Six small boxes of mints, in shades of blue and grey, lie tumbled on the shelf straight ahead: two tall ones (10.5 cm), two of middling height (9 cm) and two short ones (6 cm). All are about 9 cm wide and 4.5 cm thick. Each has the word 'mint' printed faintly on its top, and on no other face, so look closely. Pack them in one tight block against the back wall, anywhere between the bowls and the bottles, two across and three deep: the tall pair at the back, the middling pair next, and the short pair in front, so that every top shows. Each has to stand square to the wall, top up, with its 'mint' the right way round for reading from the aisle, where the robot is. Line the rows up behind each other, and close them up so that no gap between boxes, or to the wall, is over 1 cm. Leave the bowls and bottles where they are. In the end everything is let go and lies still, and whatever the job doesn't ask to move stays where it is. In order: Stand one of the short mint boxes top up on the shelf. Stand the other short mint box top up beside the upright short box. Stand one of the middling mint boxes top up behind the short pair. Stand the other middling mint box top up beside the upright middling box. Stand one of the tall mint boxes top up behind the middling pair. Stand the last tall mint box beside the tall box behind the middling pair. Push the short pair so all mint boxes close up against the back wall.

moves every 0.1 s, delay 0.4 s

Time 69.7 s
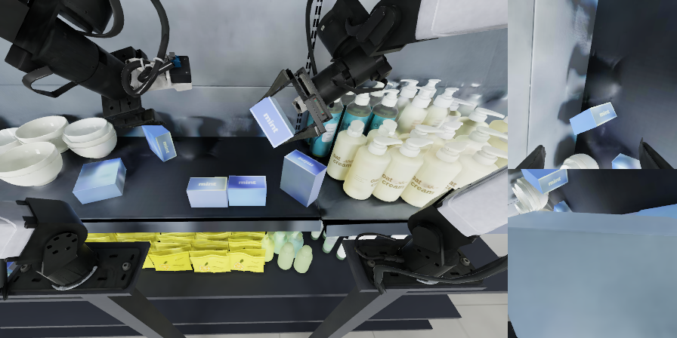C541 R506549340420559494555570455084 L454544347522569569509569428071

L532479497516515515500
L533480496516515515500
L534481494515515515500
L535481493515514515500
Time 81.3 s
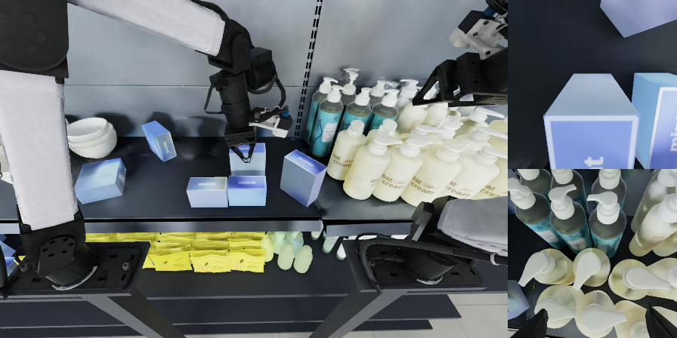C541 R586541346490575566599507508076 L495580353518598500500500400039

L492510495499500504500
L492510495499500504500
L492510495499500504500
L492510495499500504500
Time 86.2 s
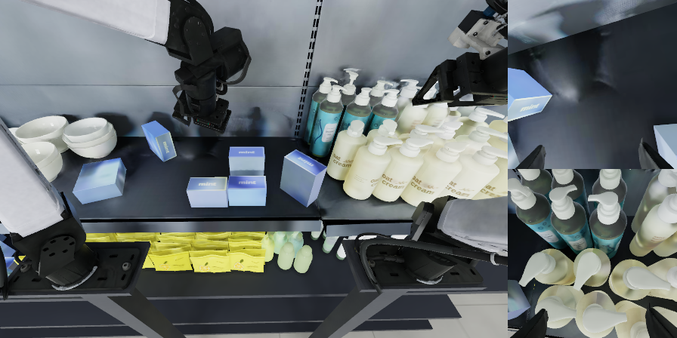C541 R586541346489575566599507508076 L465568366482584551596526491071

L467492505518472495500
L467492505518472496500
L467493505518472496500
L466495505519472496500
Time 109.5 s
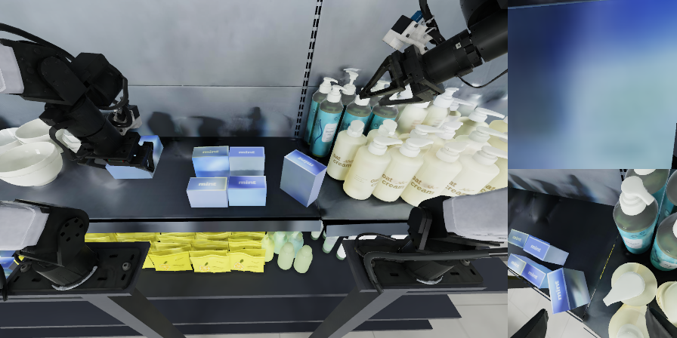C541 R556541352445572543582538542076 L430579341502594535600501491089

R466492494494488510500 L530470513515508498490
R467494494493488510500 L532470512515508498490
R465495492493488510500 L534469510515508498490
R467495492493488510500 L534469510515508497490
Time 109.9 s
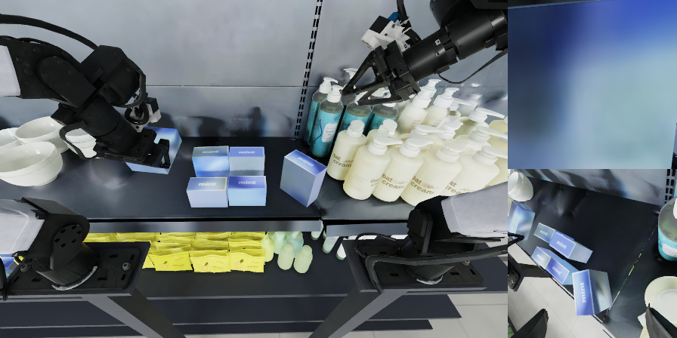C541 R545541351433568530572549550076 L441575342509590543597503475089

R467495492493488510500 L535470509515507497490
R466494493494487510500 L536472506514507497490
R466495493494487510500 L537472505514507497490
R466494493494488510500 L538471505514507496490
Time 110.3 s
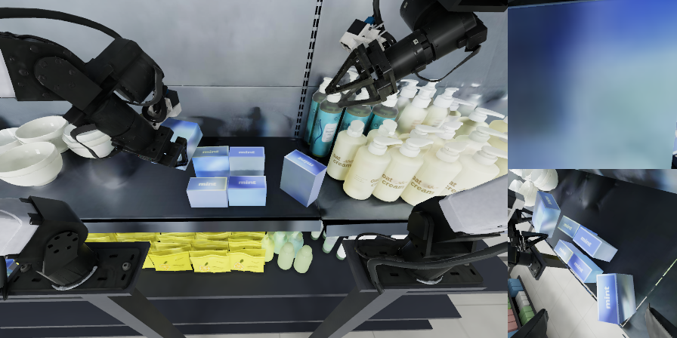C541 R535541349425564515561558554076 L453571342518584551592505460089

R467494492493488510500 L537471504514506496490
R469494492494489509500 L535473503514505496490
R475494494495491508500 L528475504512503496490
R478495494496493507500 L523476505510501496490
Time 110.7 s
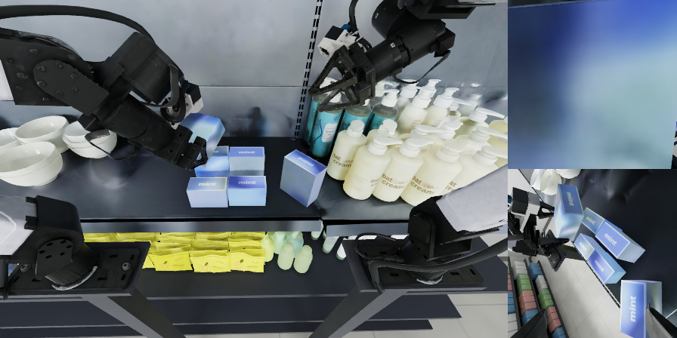C541 R526541347419559501549567556076 L466567340527578556585508448089

R479496495497495506500 L520476506509500496490
R481497495497496505500 L519476506509500496490
R484500494496497503500 L516477506508500496490
R487502494496497503500 L514478506508499496490
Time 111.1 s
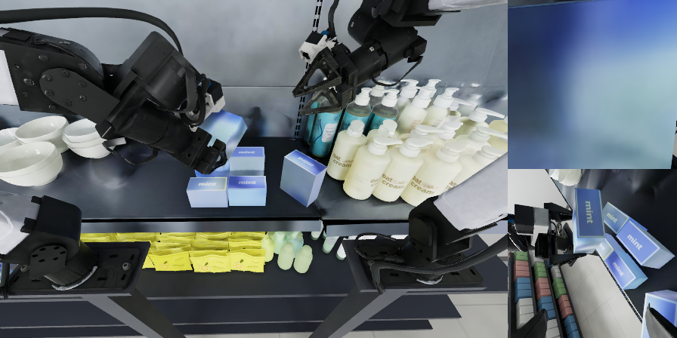C541 R518541345416553490539573556076 L475565337534573559580511440089

R489504494496497502500 L513479506507499496490
R490505493495498502500 L513479506507499496490
R489506493495497502500 L513479507507499495490
R489507492495497501500 L513478507507499495490
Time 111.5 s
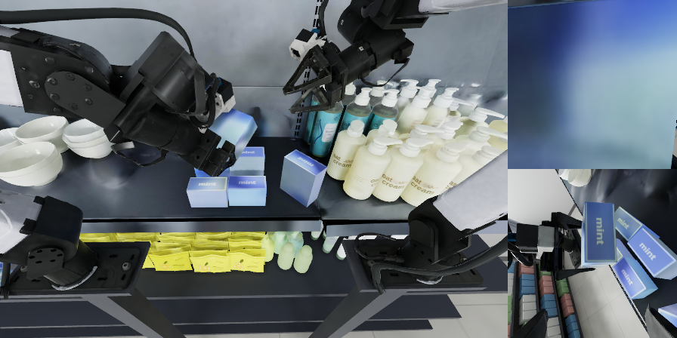C541 R514540345415551488535573558076 L479563336537571561577513438089

R492508492495498501500 L510480507506498496490
R495507493495498500500 L507481507505498497490
R497507494495499500500 L506480508505498496490
R497506494496498500500 L506480508504498496490
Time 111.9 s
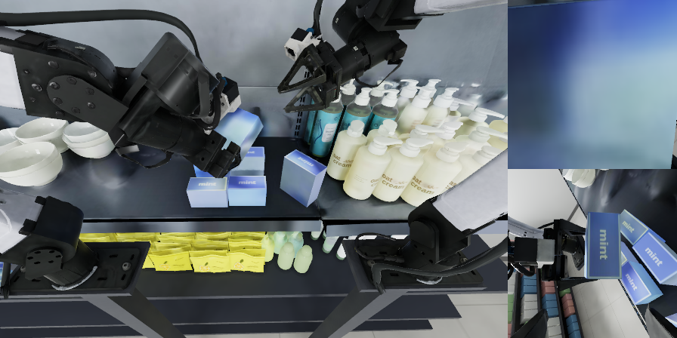C541 R511540345414549486533574558076 L482562335539568562576514437089

R497506494496498500500 L506480508504498496490
R497506494496498500500 L506480508504498496490
R498505494496499500500 L504485507504498497490
R499503495 L501493505503498499490
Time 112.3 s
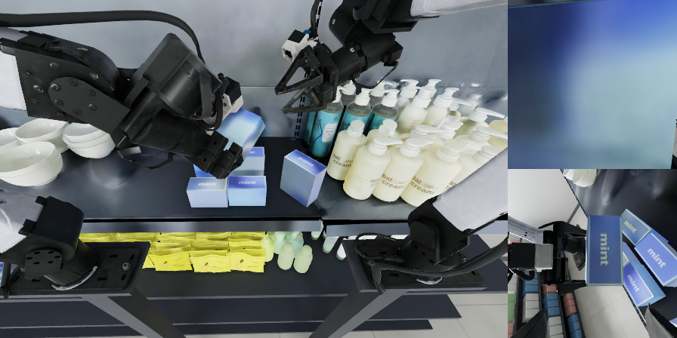C541 R511540345414549486533575558076 L483563335539568562576514436089

R500502497 L500497503
R500500499 L500498502
hold
hold
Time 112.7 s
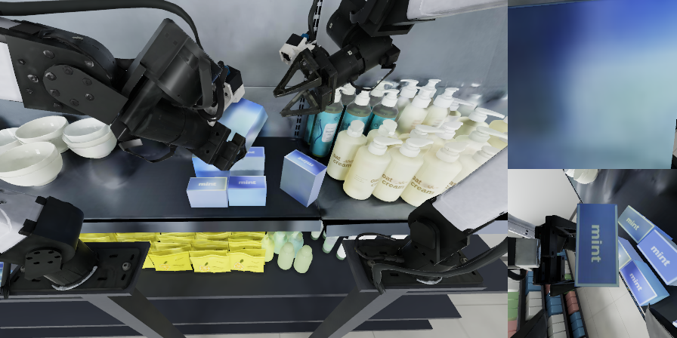C541 R510542343414548483532577556076 L484558337540565565577514438089

hold
hold
R487504501501496499500
R475507501501492498500
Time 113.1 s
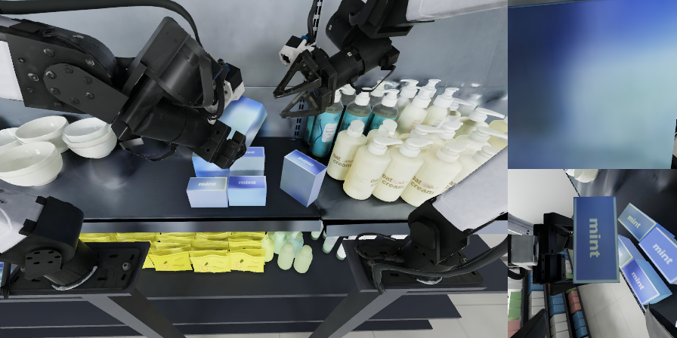C541 R510542343414548483532577555076 L484558337540564566578514439089

R471516499500493498500
R473519499501497498500
R478517496
R481520494497502496500
R485515497498503496500
R488511499499503496500
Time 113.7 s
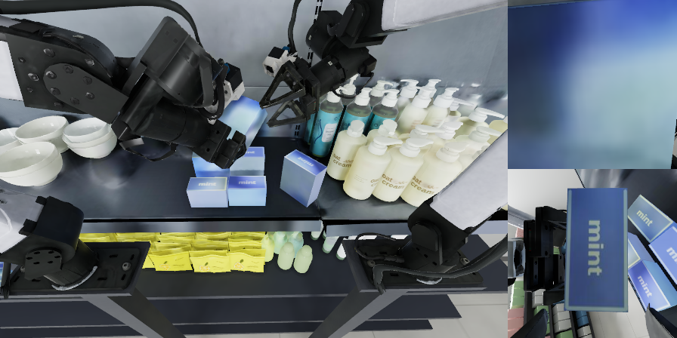C541 R501546341416548475526577558076 L484558337540564566578514439089

R494508502500503497500
R498506504500503497500
R500505505501503498460
R500504505502502498460
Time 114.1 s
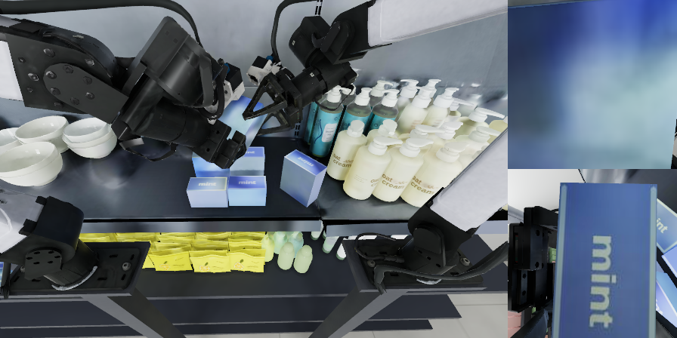C541 R495550338417548473527578557076 L484558337540564566578514439089

R500504505502502498482
R499502503501501499495
R499502503
R499502503
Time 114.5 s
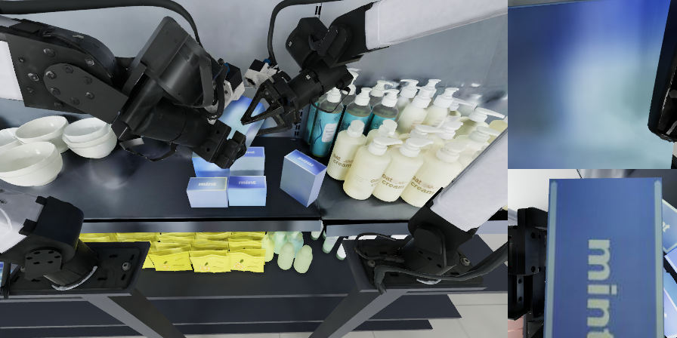C541 R494551338417549474529578556047 L484558337540564566578514439089

R500502503501501499506 L500500499499500500514
R500502503 L500501499
R500502503
R500500502
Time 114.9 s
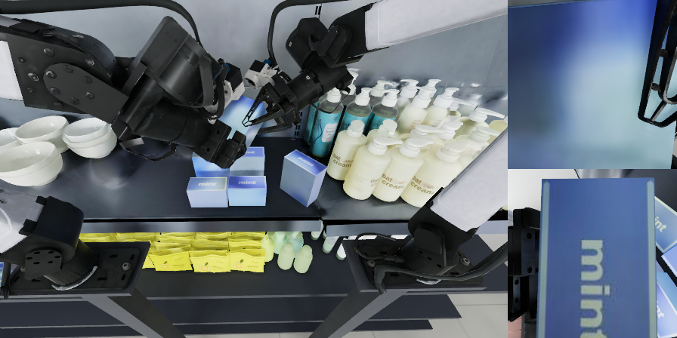C541 R494551338417550474529578556039 L484558337540564566578514439089

R500499502 L501501499
R500498501 L501501499
R500498501 L500490490500502498500
R500498501 L498478482500503496500
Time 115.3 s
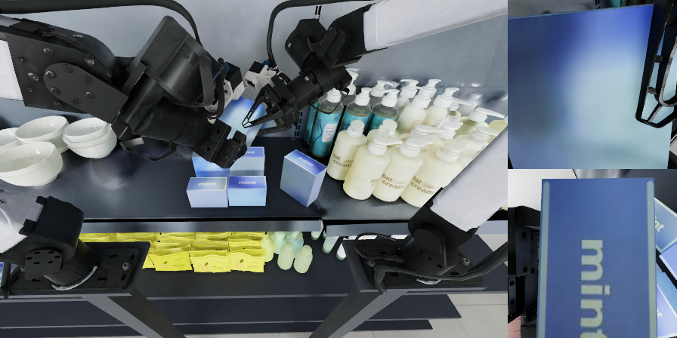C541 R494552339418551475530577556039 L484557337540564566578515439091

R500498501 L493470474501503495500
R500498502 L490465471501502494500
R502499512506501498500 L479471482499498495500
R502497519510499498500 L467481497497493497500
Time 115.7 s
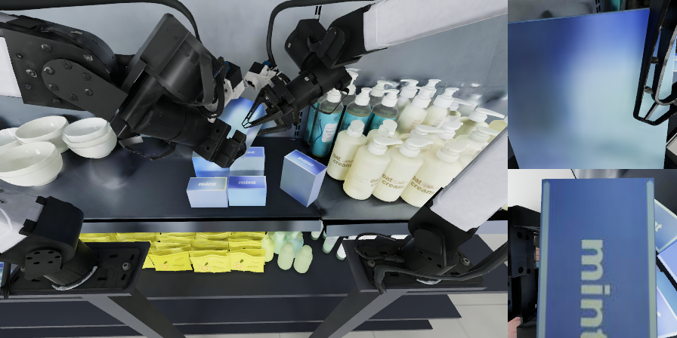C541 R494552338418551474530577556039 L483556336539565565577515438091

R501491521512497500500 L461492506497490501500
R499490520515494500500 L461496513496490500483
R499491517516493499500 L462497517495491498483
R499494517516492498500 L460498518495492498492
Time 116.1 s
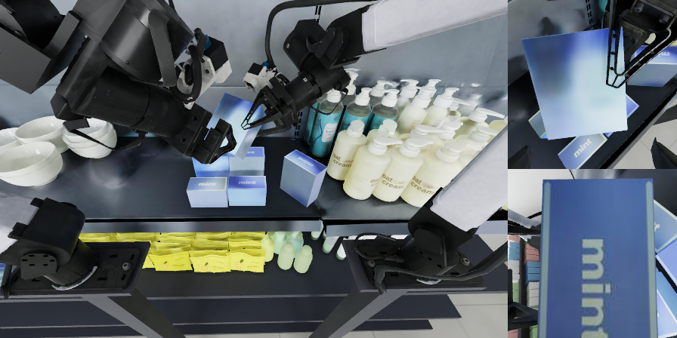C541 R494554340419553476533576557039 L479547328543565563576513436092

R499494513512493500500 L473500510496497500500
R500493514513492500500 L474502507496498501500
R500492515513491499500 L469503508495497501500
R500490518515491498500 L462503510495495501500
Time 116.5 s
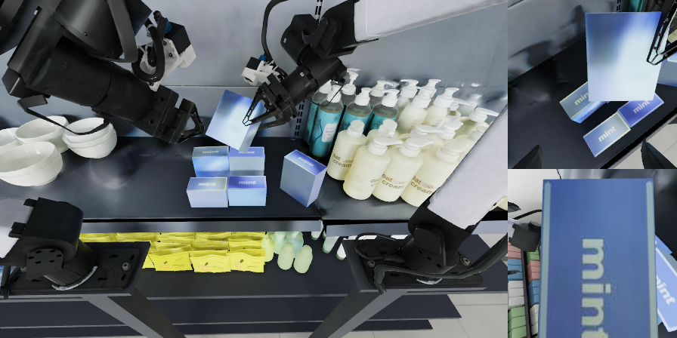C541 R495555347423561481535565567039 L463544335534567566585508448075

R501489520517490498500 L462502509495495500500
R502489521518490497500 L463503507495496500500
R502490519516490498500 L470504504496498500500
R502490521517490498500 L471505503496499499500
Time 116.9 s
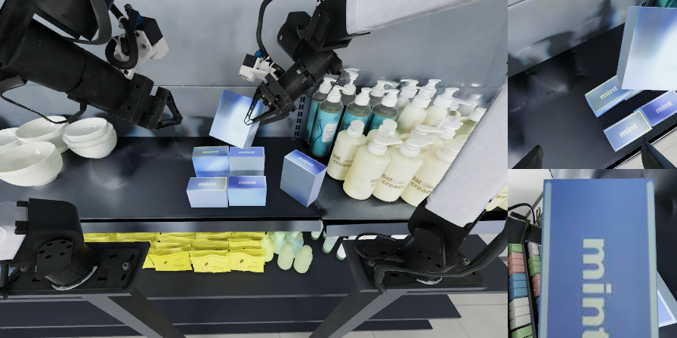C541 R496556352428567484534555576039 L452543339528570566590505456075

R503491523517489497500 L468504502496498499500
R503490520515490498500 L474504501497499499500
R503494521515489498500 L475503501498500498500
R503497522516488497500 L471504501497498498500
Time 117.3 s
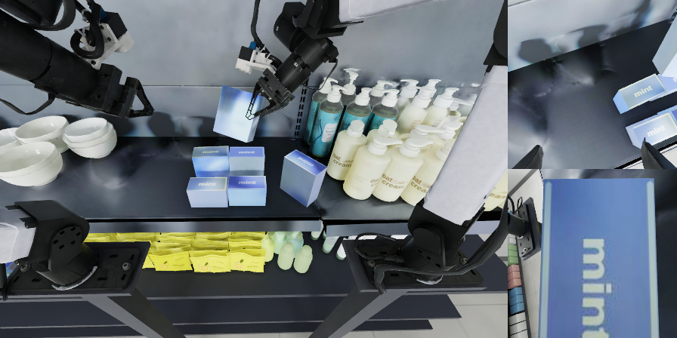C541 R497555357433573489532542585039 L440543343522571567594503467075

R502498520514489498500 L474504501497498498500
R502505517513488497500 L474503500498499498500
R502510516512487496500 L470503500498498497500
R501512516511488496500 L470502500499498497500
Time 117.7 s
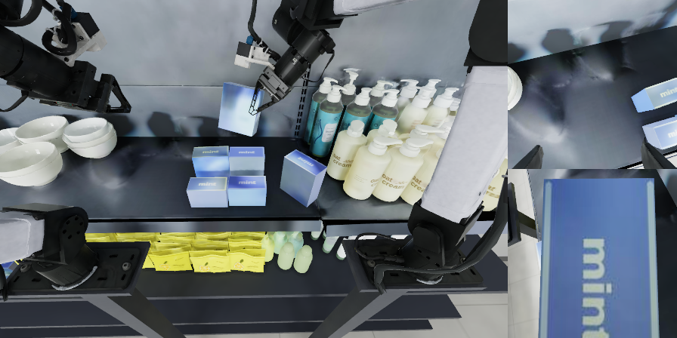C541 R498555366438579495525525593039 L425543344515573566598500479075

R500520513511487496500 L471498500500499497500
R499523509510487497500 L473495498500499497500
R500525504508488497500 L475492499501499497500
R501527497504489496500 L480494499502500498500
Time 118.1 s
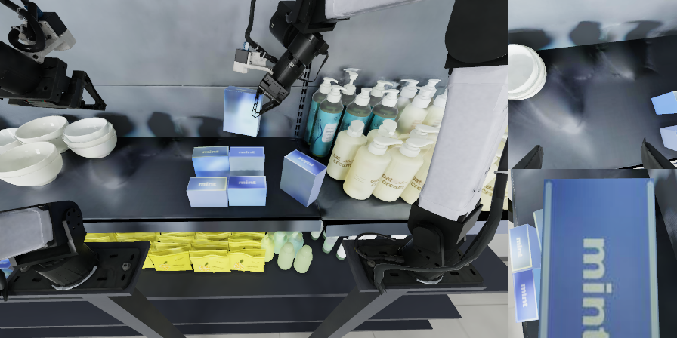C541 R500561371445583498517514598039 L413543345509575566599497489075

R501526494501491497500 L491498500502502498500
R500521493500493499500 L500500499501503499500
R499518492500494500500 L504502499500503498500
R499515492499495500500 L503502498
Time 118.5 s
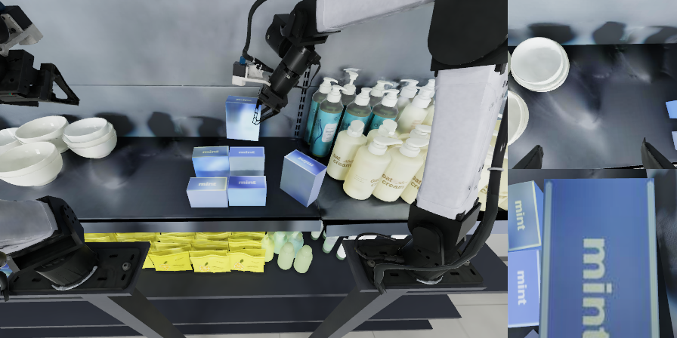C541 R500567375448585502509503600039 L403541345507575566600495496075

R498513492498495500500 L503503499
R498512492498496500500 L502503499
R497512492498496501500 L502503499
R497511491498496501500 L501503499
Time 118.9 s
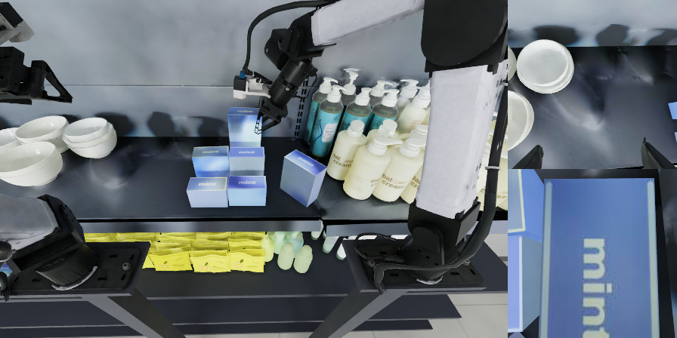C541 R501574376450587503505500600039 L402540345508575566600494495075

R497510490498496501500 L501503499
R497507490498496501500 L501503499
R497505491497496501500 L500503499
R496503491497496501500 L500503499
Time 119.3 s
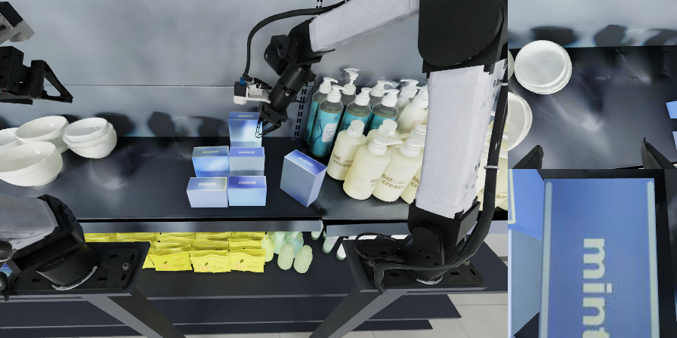C541 R501577376451587503504499600039 L402540345509574566600493494075

R496502491498496501500 L500503499
R496501492498497502500 L501502499
R495500491498497502500 L500503499
R496500492498497502500 L500503500
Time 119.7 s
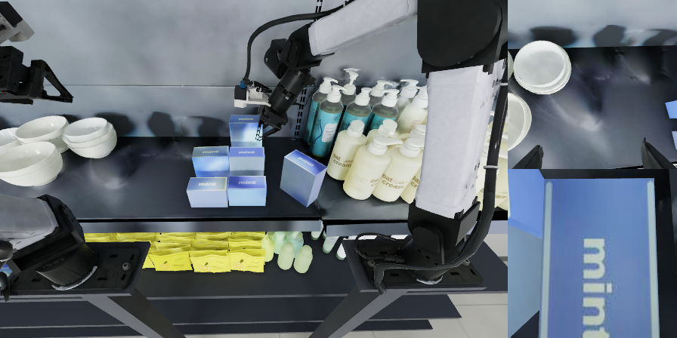C541 R501579375452588502503499600039 L402540345509574566600493494075

R496499493498497502500 L500502500
R497499495498498501500
R498499496
R499500497
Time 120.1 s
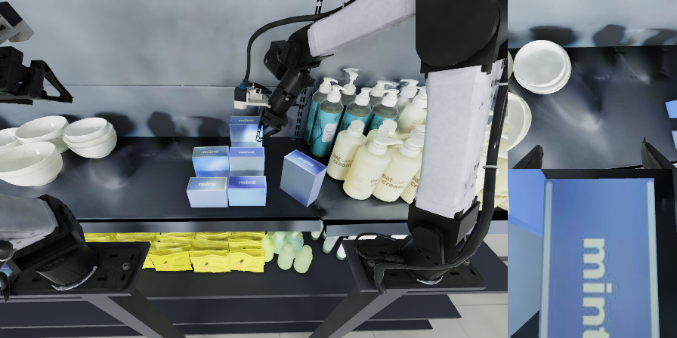C541 R501579375452588502502499600039 L402540345509575566600493494075

hold
hold
hold
R502505500
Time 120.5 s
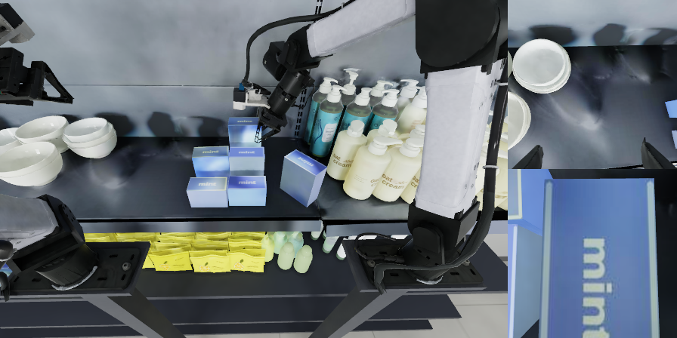C541 R500579373451587500500501600039 L402541345509575566600493494075

R503509501
R504512500
R504512501
R504509502
R503509503
R503509504
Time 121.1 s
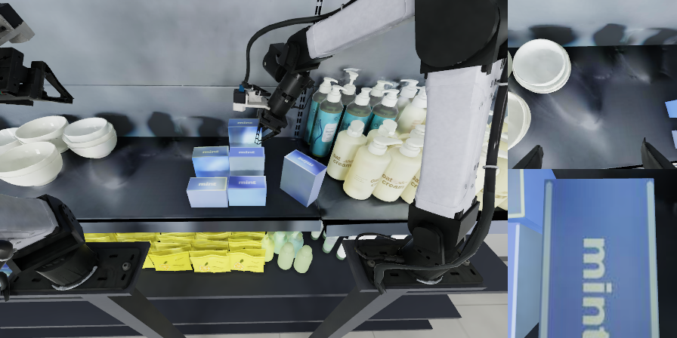C541 R501580373451587499500501600039 L402541345509575566600493494075

R503511503
R503511502
R503508503
R502505503
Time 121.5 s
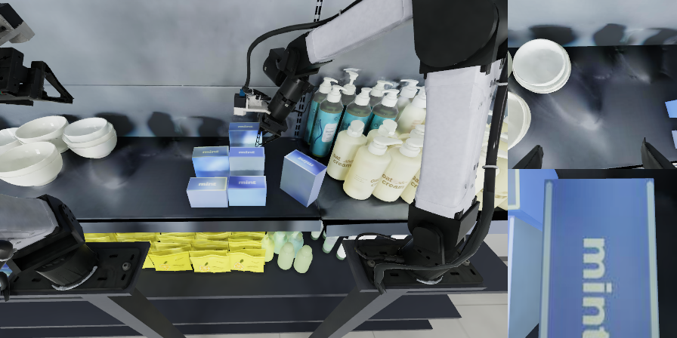C541 R501583372451587499499501600039 L402541345509575566600493494075

R502503503
R502503504
R502503504
R502503504
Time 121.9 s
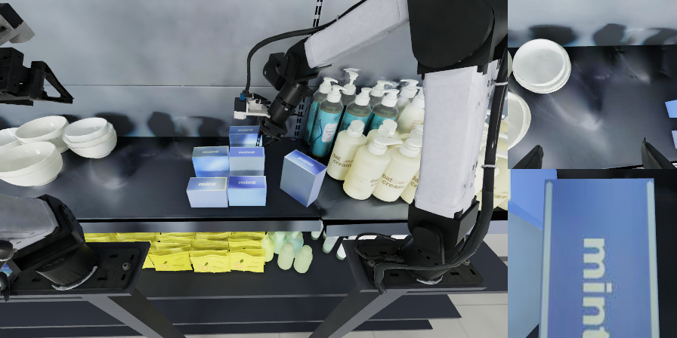C541 R501585372451587498499502600039 L402541345509575566600493494075

R502502502
R502502501
R502501502
R502500502
R502500502
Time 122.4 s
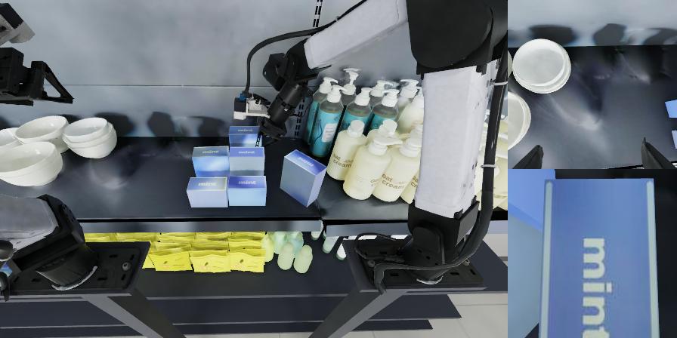C541 R501585372451587499499501600039 L402541345509575566600493494075

hold
hold
hold
hold
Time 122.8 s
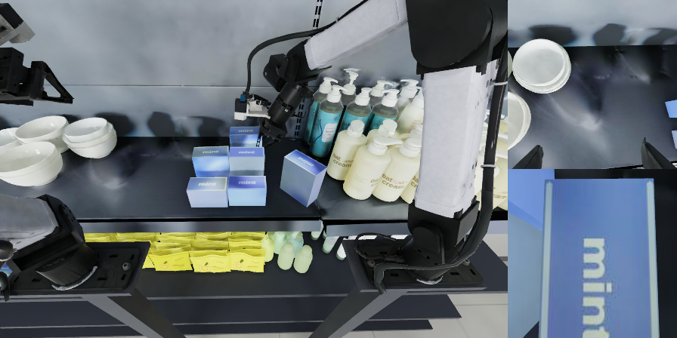C541 R501586373451587499500501600039 L402541345509575566600493494075

R500500500500500500534
R500500500500500500534
R500500500500500500517
hold
hold
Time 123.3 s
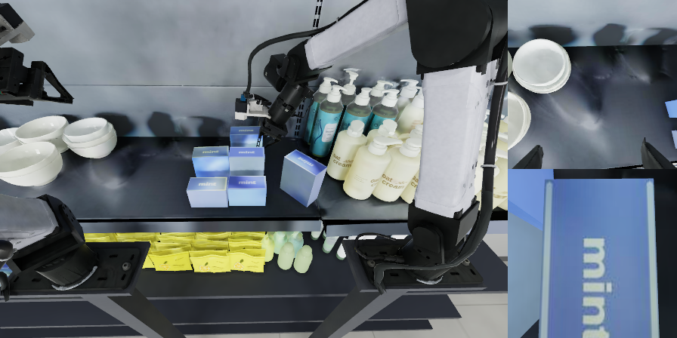C541 R501586373451587499499501600055 L402541345509575566600493494075

hold
R507486505502501500500
R513471510504502501500
R518459510504502502500
R517446510507501503500
R517437504506501502500
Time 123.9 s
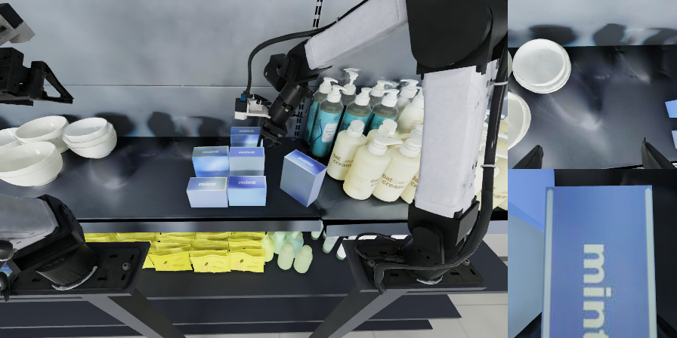C541 R501586373450587499499501600072 L402541345509575566600493494075

R518435498505502501500
R511452490502507497500
R505469484500512493500
R504481481497518490500
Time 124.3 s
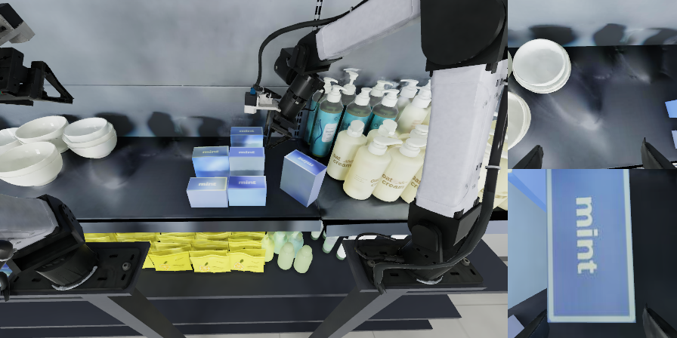C541 R510578373453588497503505600072 L402541345509575566600493494075

R503485478496522488500
R505486476496524487500
R508487474496526487500
R510491473497526486500
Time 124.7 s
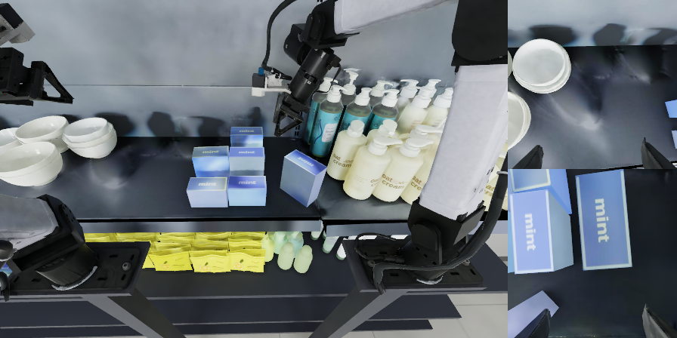C541 R513569369457590498510507599072 L402541345509575566600493494075

R511493473497527486500
R513499473498527486500
R515502475499526487500
R514501482500520490500
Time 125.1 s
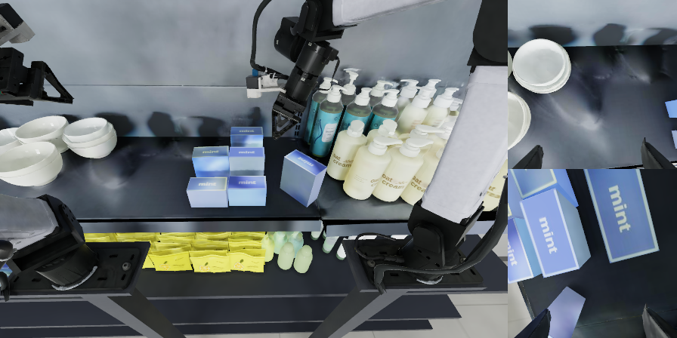C541 R514567360470595499533512594072 L402541345509575566600493494075

R514495485501518490500
R514490486501516490500
R513488486502514491500
R510487490503512493500
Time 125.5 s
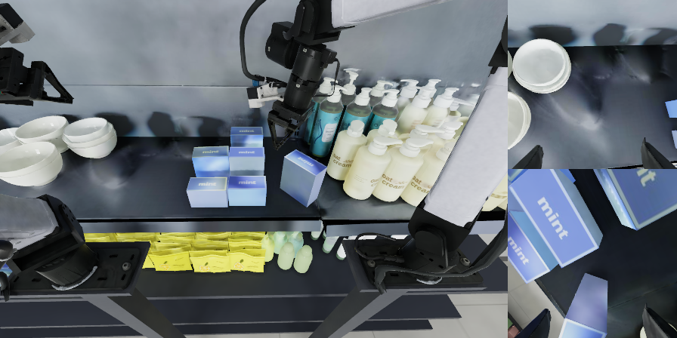C541 R516570352482598499554511583072 L402541345509575566600493494075

R509488493504511494500
R509490493504509494500
R509490494504508494500
R509491493503508494500
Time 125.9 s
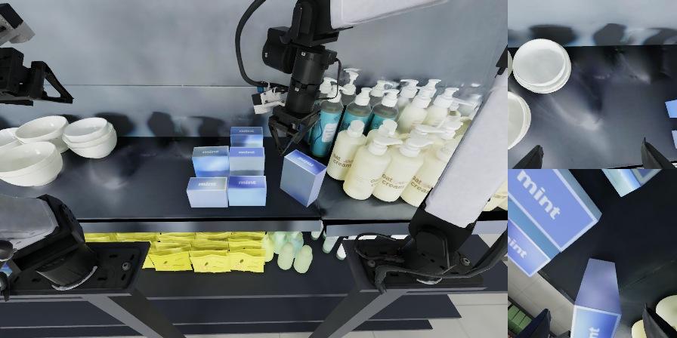C541 R519569348491600497566508575072 L402541345509575566600493494075

R508491494504507495500
R506491496504505496500
R505491497504503497500
R504491498504501498500
